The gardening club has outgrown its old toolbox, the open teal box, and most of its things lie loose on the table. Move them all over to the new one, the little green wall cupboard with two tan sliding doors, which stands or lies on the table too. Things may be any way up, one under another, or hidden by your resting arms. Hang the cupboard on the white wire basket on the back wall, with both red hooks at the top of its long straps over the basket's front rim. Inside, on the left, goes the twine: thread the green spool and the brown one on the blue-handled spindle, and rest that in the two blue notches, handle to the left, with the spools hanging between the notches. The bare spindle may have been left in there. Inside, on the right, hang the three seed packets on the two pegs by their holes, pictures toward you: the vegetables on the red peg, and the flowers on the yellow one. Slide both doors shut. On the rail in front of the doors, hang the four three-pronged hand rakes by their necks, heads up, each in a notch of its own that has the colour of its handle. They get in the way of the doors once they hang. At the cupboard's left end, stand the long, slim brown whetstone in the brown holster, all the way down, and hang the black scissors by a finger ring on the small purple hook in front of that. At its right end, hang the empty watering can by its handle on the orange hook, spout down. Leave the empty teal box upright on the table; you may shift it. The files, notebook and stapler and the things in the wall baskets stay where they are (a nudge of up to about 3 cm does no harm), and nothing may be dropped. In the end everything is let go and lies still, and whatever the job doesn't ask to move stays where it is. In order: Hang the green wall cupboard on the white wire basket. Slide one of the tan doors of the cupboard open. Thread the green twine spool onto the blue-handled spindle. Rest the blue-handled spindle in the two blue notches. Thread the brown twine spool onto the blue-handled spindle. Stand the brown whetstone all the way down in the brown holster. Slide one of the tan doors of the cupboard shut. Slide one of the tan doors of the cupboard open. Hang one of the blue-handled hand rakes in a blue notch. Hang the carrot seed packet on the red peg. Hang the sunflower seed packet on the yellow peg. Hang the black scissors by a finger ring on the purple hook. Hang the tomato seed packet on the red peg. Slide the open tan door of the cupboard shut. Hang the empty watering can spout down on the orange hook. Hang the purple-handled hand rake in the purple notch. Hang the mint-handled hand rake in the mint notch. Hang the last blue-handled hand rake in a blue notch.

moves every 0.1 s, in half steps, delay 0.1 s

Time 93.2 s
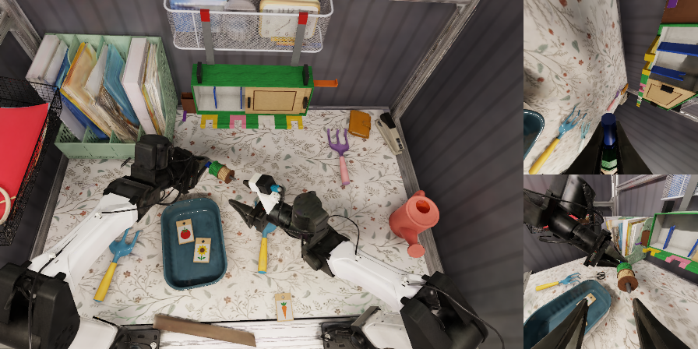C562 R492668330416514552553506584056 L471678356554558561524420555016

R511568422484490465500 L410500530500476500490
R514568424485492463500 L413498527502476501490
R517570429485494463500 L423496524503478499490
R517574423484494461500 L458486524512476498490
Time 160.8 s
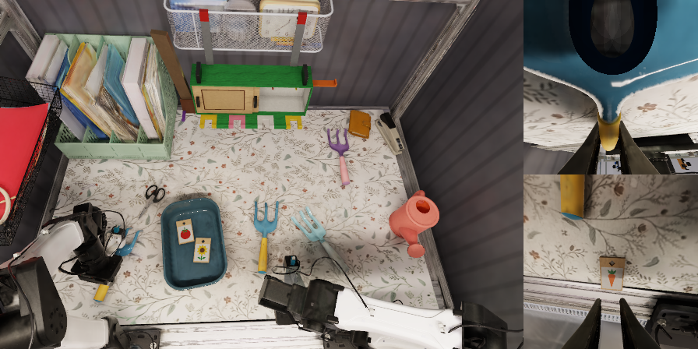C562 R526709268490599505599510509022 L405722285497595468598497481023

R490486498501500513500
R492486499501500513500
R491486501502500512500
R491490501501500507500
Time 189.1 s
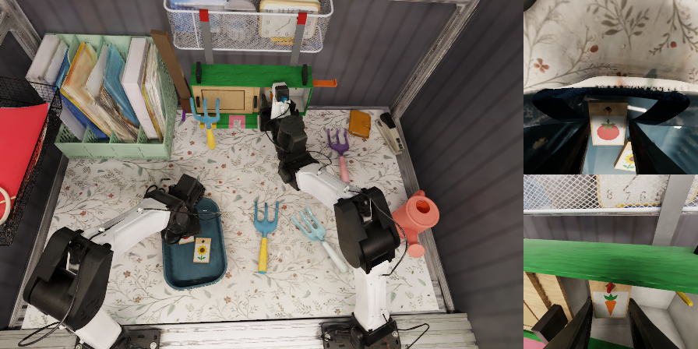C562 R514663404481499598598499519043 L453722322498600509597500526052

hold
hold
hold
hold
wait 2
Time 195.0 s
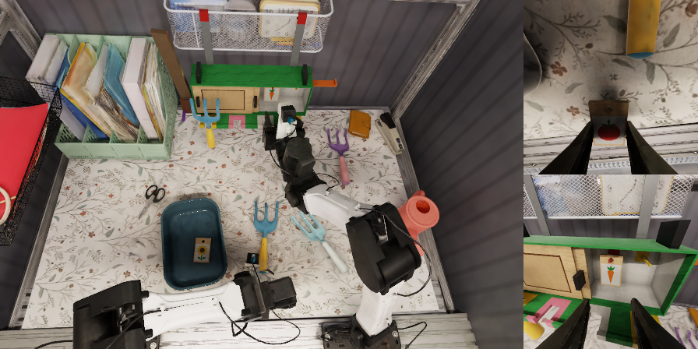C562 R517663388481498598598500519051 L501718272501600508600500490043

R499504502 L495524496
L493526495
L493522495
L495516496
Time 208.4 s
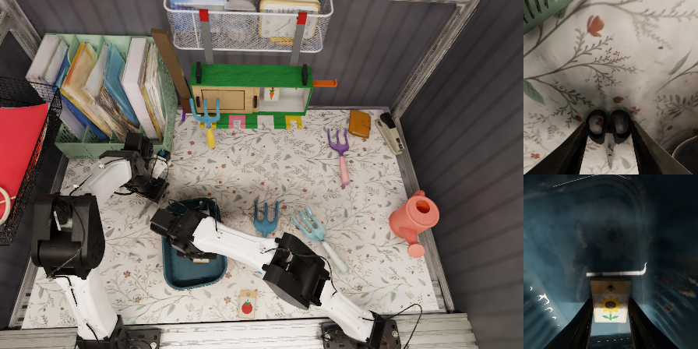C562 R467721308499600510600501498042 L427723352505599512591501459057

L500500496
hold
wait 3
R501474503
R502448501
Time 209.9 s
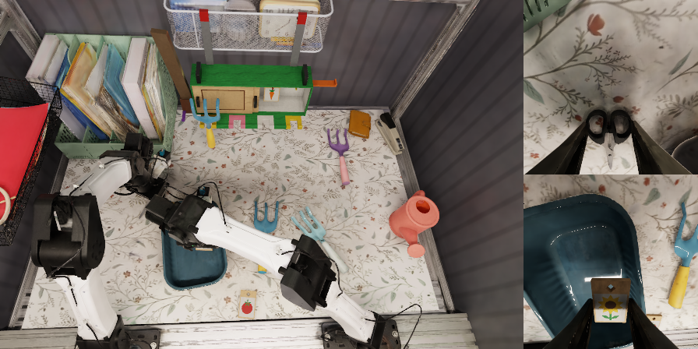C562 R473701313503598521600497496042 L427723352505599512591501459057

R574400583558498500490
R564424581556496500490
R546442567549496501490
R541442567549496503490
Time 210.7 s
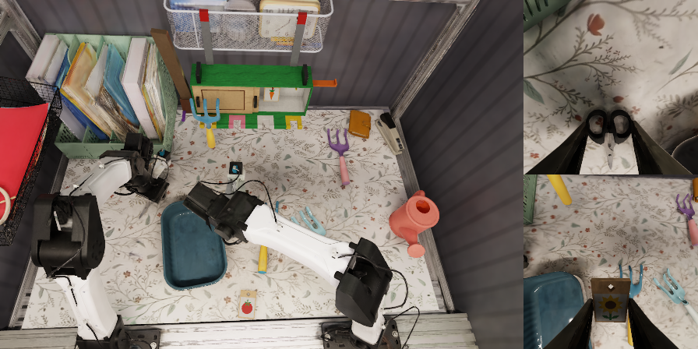C562 R494686332509580559600492495042 L427723352505599512591501459057

R537434561547498507490
R540430564552498506490
R541426567555496508490
R536430558550496506490
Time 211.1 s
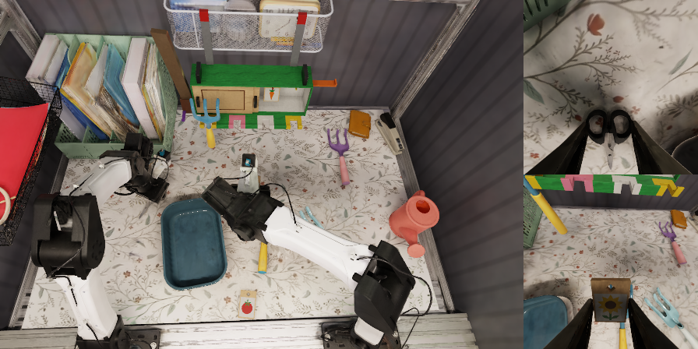C562 R503683340510568573599492494042 L427723352505599512591501459057

R538422564553498507490
R539416568557498509490
R537422557551498508490
R538416559553498507490
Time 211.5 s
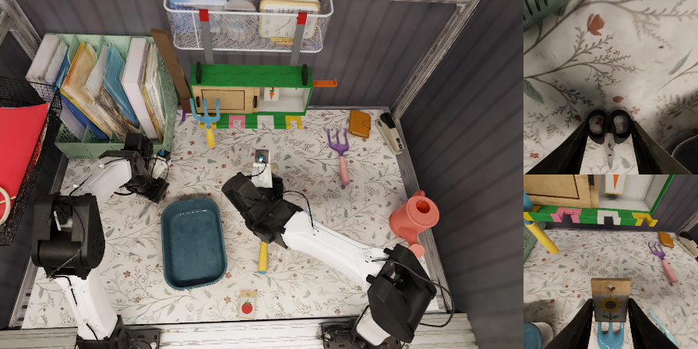C562 R510680348511554583599491493042 L427723352505599512591501459057

R538408564559496509490
R534414553554496510490
R540408554557496509490
R541398558561494510490
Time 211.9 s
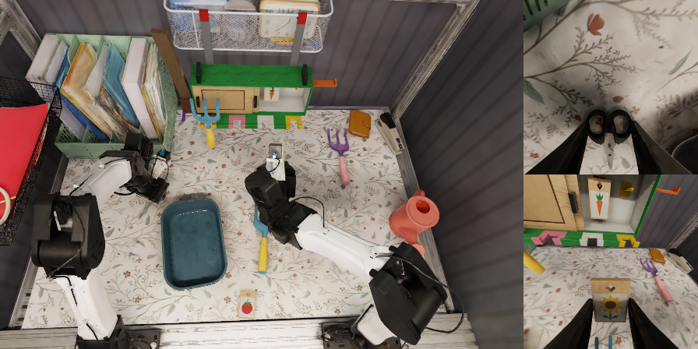C562 R519677358513536592599489491042 L427723352505599512591501459057

R535406547554492510490
R533408551555490508490
R526416548553488507490
R520428545550488506490
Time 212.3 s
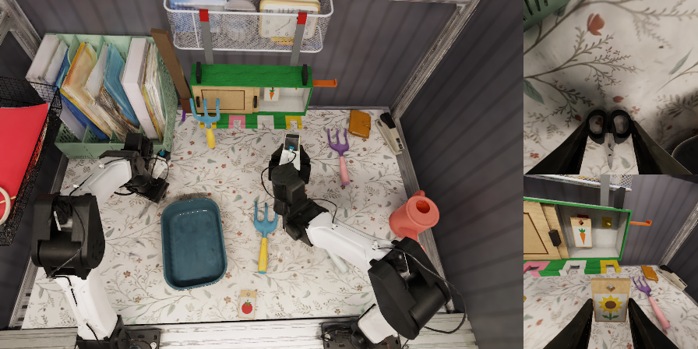C562 R528670367514517598599492487043 L427723352505599512591501459057

R510444528540488504490
R498446525533488505490
R491450522526488504490
R486456522520488504490
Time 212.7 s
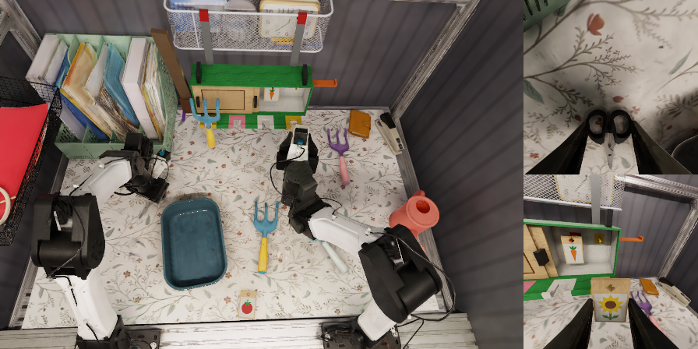C562 R533667373515505599599493485043 L427723352505599512591501459057

R486454524518488503490
R489450521519490506490
R488452519519490506490
R489458517517490505490
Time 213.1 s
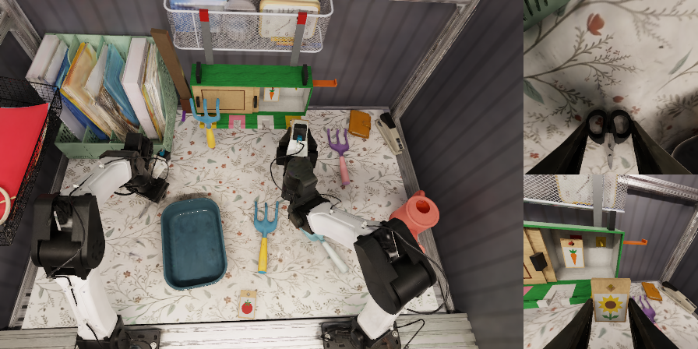C562 R532666377514502599599493487043 L427723352505599512591500459057

R489460517516490504490
R489458515516490504490
R487458510516490504490
R488460504516490504490
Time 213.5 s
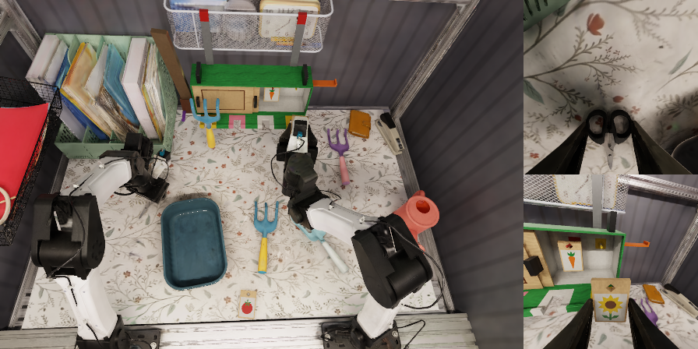C562 R533666380513501599599493487043 L427723352505599512591500459057

R487462501516490504490
R487460499515492506490
R487460499515492506490
R489460500513492505490
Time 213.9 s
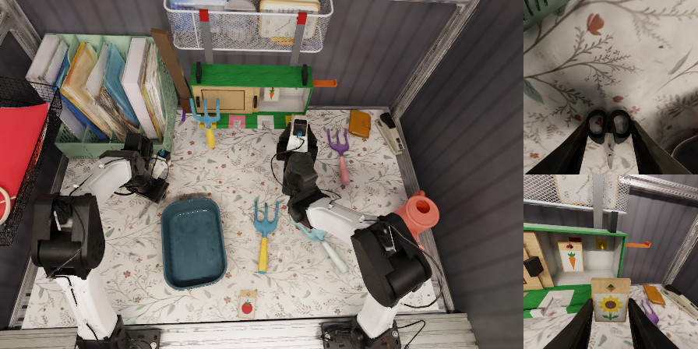C562 R532666380513501599599493488043 L427723352505599512591500459057

R490464498513494505490
R493470497511494505490
R497476497507496503490
R501484498
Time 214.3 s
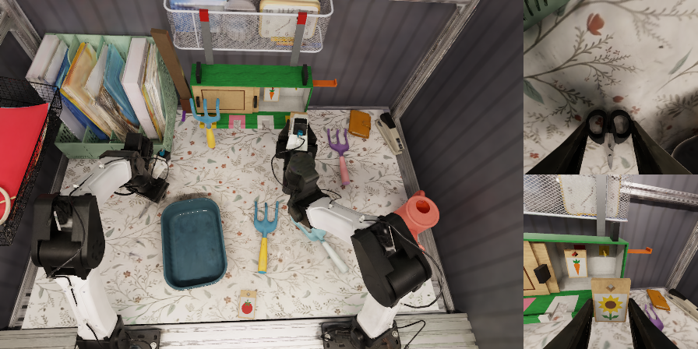C562 R531663380510497599599495490043 L427723352505599512591500459057

R501490498
R503492497
R503492497
R503492497
R503494497
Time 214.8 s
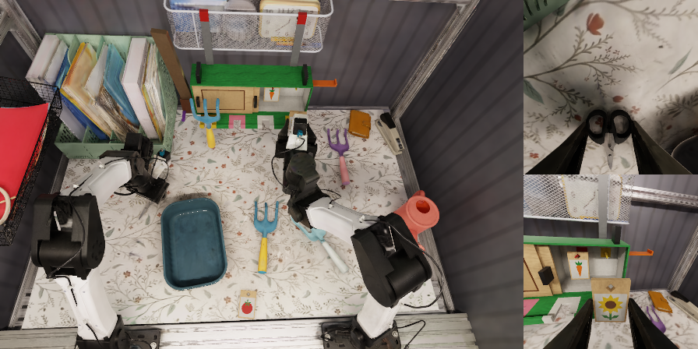C562 R530662380509496600600496491043 L427723352505599512591500459057

R503496499
hold
R500504500
R500504500
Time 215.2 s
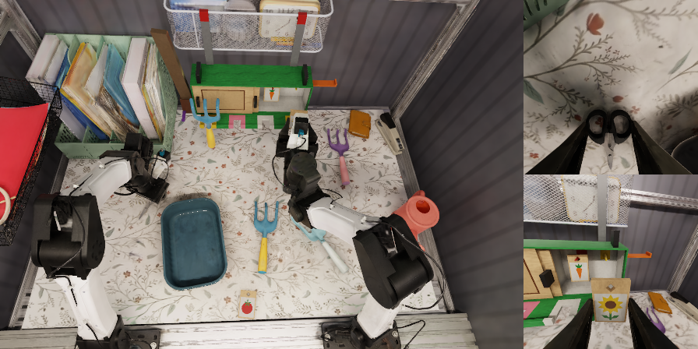C562 R531661380509495599600496491043 L427723352505599512591500459057

R500504500
R500504500
R500504500
R500504500
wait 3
R499500508502502501490
R500498515
R499496528504504502490
R499504539
R497518549500504500490
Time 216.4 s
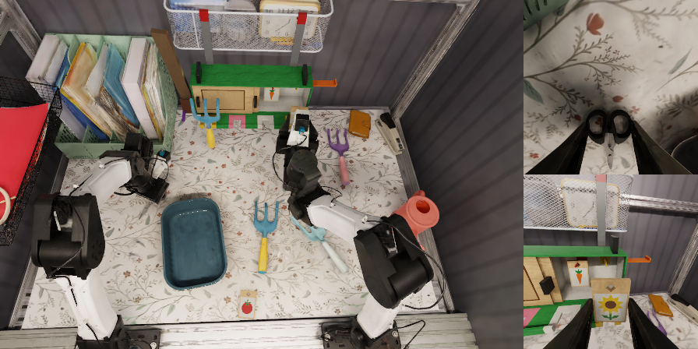C562 R531657382509492599600498490043 L427723352505599512591500459057

R496530552498504499490
R495534554498504499490
R494532552498504499490
R495532548498504499490
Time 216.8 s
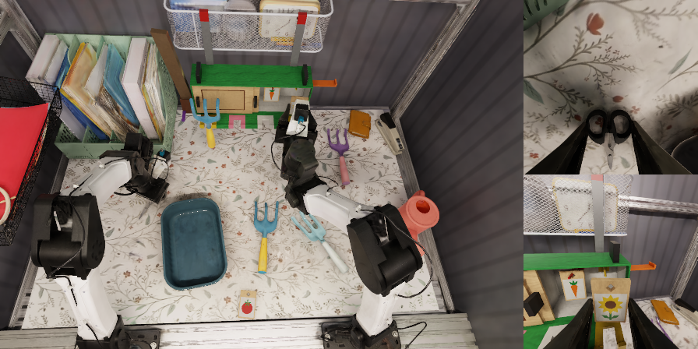C562 R531657388512490599599499488043 L427723352505599512591500459057

R495532543
R496534531496502498490
R496536526496502498490
R496538526
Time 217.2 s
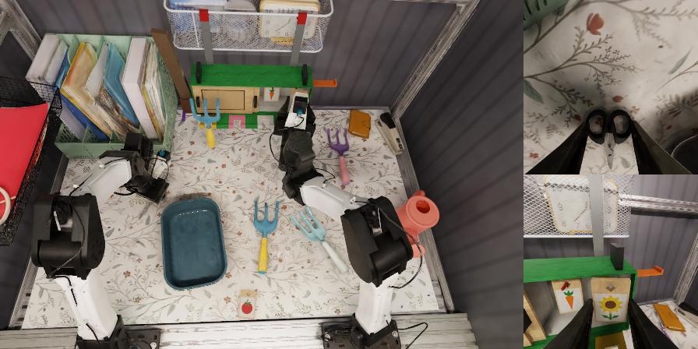C562 R531657394514488598599501486043 L427723352505599512591500459057

R496536524
R497534523496502498490
R497534523
R494534524496502498490
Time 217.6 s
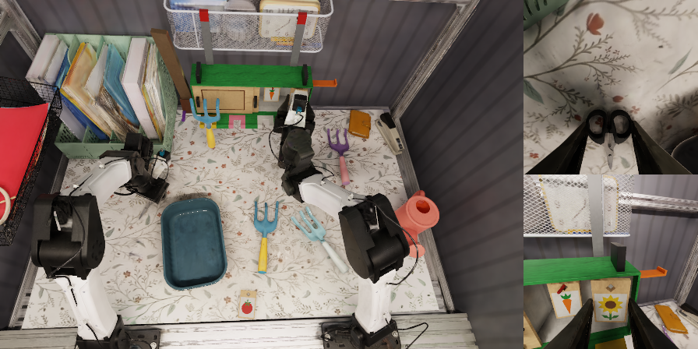C562 R531657396514488598599501486043 L427723352505599512591500459057

R496536524
R498538521496502498490
R498538521
R498536516
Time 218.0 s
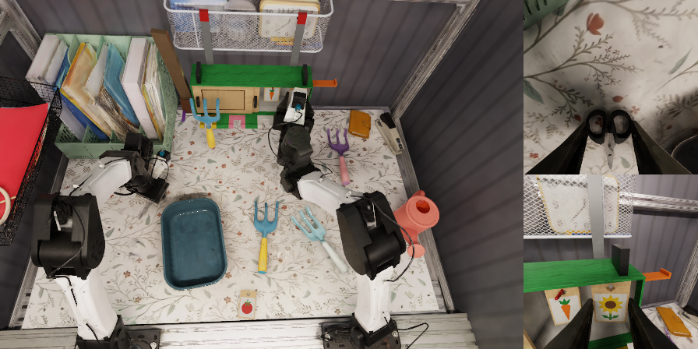C562 R531657398515487598599501485043 L427723352505599512591500459057

R496532514
R497532512
R497532512
R495534511
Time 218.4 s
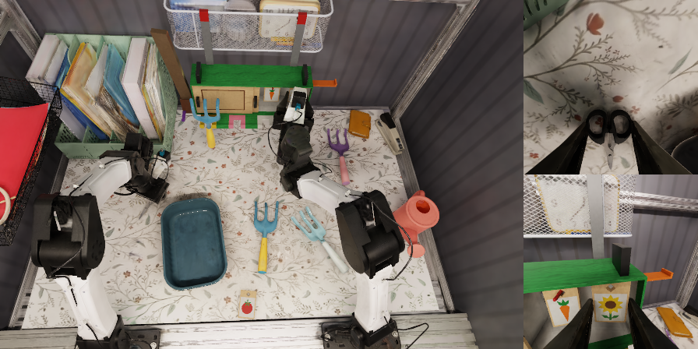C562 R530657399515487598599502485043 L427723352505599512591500459057

R498534510
R497532507
R500524506
R500524506
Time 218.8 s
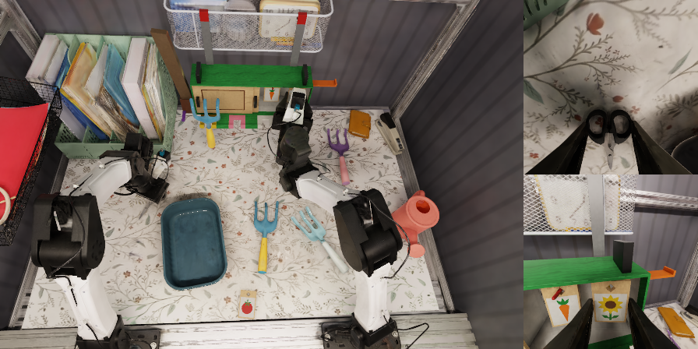C562 R530658400515486598599502485043 L427723352505599512591500459057

R500522506494500498490
R500522506494500498490
R497522497493500497490
R496520490493498497490
R495520487493498497490
R497522481491498496490
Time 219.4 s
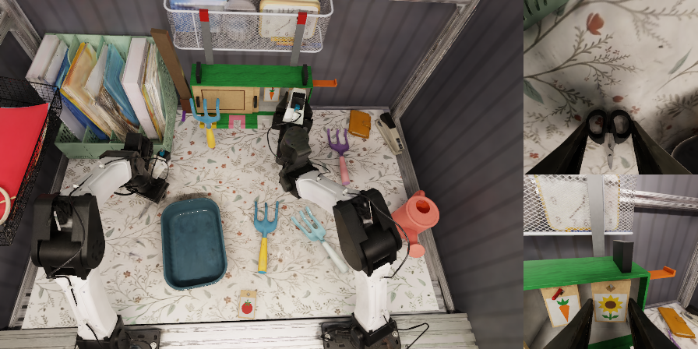C562 R530659400515487598599502485043 L427723352505599512591500459057

R499516476493498497490
R499506471494498498490
R498490469
R497478471
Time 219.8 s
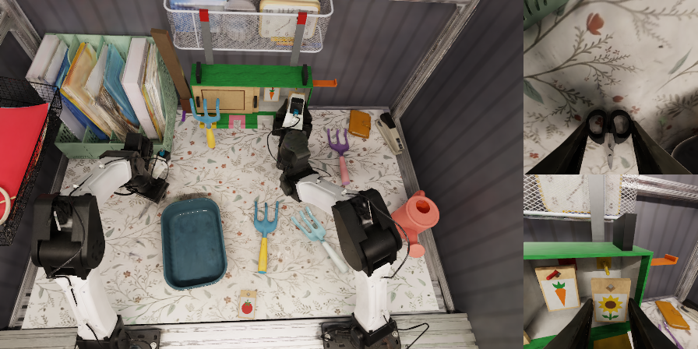C562 R531664398515491598599499485043 L427723352505599512591500459057

R496476474
R494474478
R495474481
R495472481
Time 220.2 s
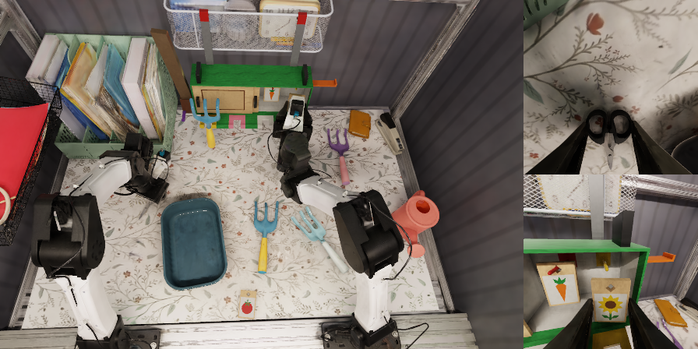C562 R531665397515492599599498485043 L427723352505599512591500459057

R495474481
R496474483
R498482490
R500496496
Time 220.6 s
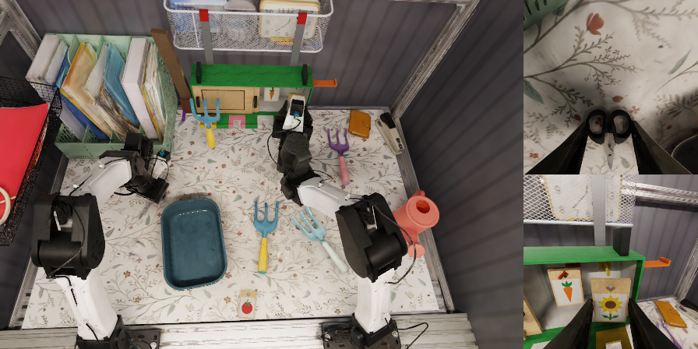C562 R530662395514491599599499486043 L427723352505599512591500459057

R502506501
R502508501
R499506502
R499506502
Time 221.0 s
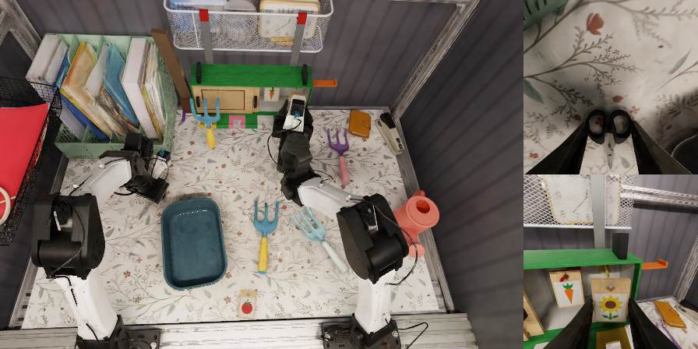C562 R530660395514490599599500486043 L427723352505599512591500459057

R499506502
R499506502
R499506502
R499506502
R499506502
R499504502
R499504502
R499504502
R499504502
R499504502
R499504502
R499504502
R499504502
R503504508
R506506516
R506504522500502500490
R504500526
R505494519
R506490518
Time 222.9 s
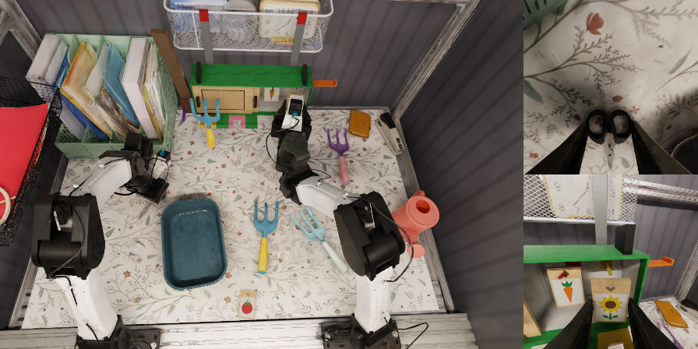C562 R529662396514491599599499486043 L427723352505599512591500459057

R506492518504502502490
R505492519
R505494519
R508492516
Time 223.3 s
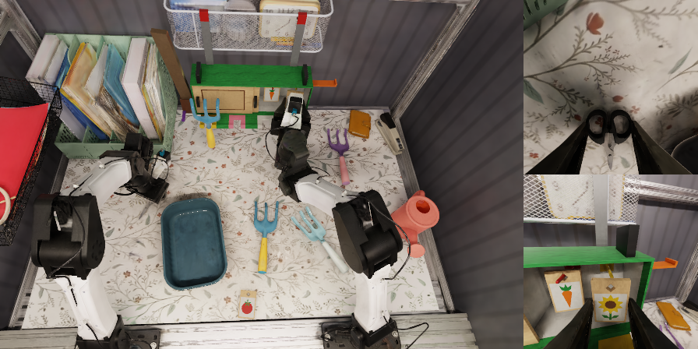C562 R529662398515490598599499485043 L427723352505599512591500459057

R508488516506502502490
R507490514
R506492511
R505490509
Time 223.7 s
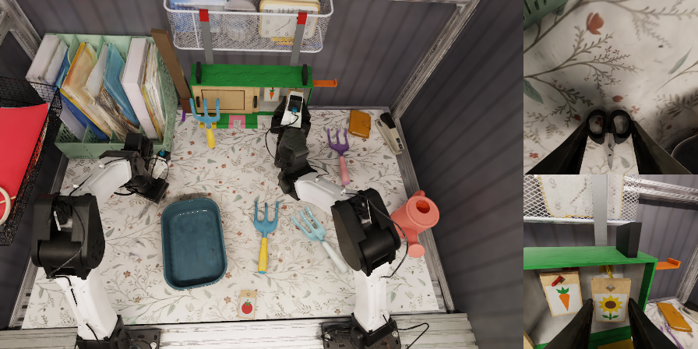C562 R529663399515490598599500485043 L427723352505599512591500459057

R506486507
R508484508
R506486507
R505490504
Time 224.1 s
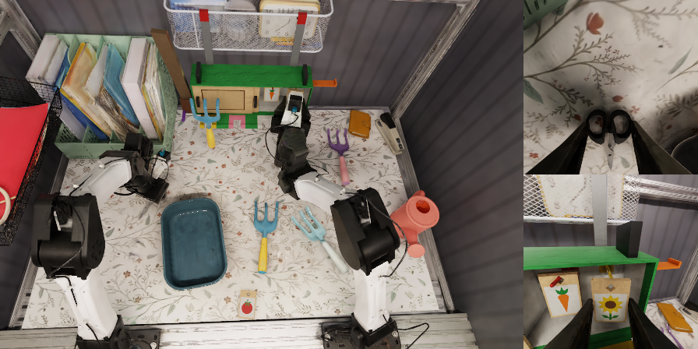C562 R529662400515490598599500485043 L427723352505599512591500459057

R505490504
R505490504
R505490504
R504488495502500501490
R501486487500498500490
R500486485
R502486479
R503486473
R502486468498498499490
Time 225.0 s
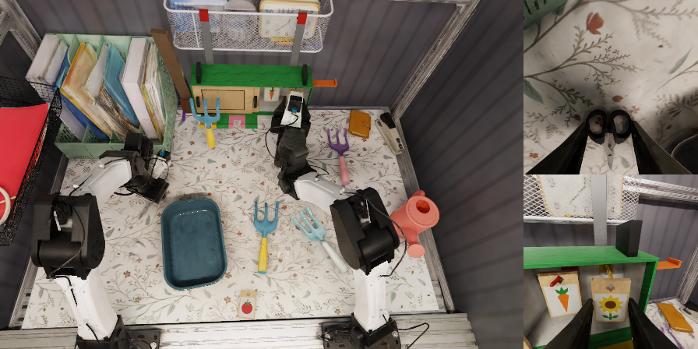C562 R530663399515490598599500485043 L427723352505599511591500459057

R504476465
R502478468498496499490
R500476474
R498478480
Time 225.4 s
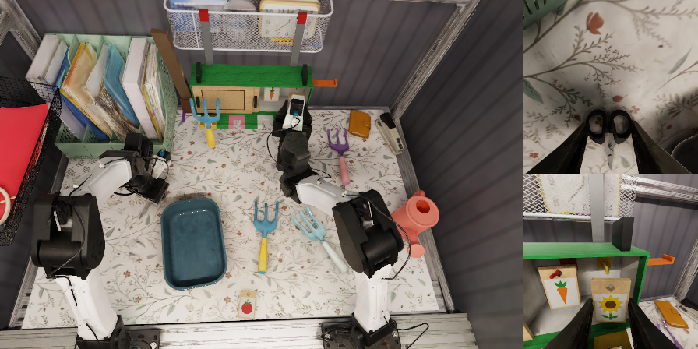C562 R531664397515491598599499485043 L427723352505599511591500459057

R497482481
R497486481
R497486481
R495484485
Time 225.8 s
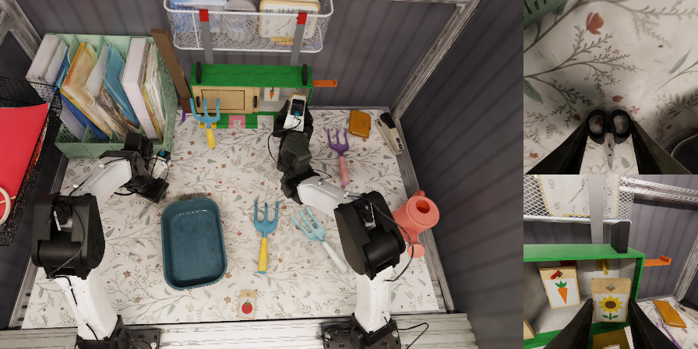C562 R531663396515491598599499485043 L427723352505599511591500459057

R493486491
R493498497
R492508499
R496510500
